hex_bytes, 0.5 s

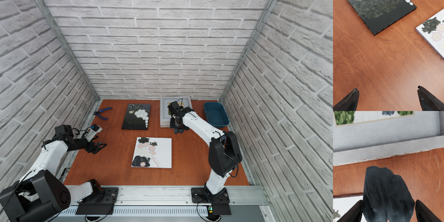R 93 678 419, 8 94 34, 99 -4 -14, 74. L -400 678 309, 38 78 50, 80 -1 -60, 82. Camera 802, 1 78 63, 100 -1 0

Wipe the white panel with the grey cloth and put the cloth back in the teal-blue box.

8F09C98668197FE7EE483800800800800800800203
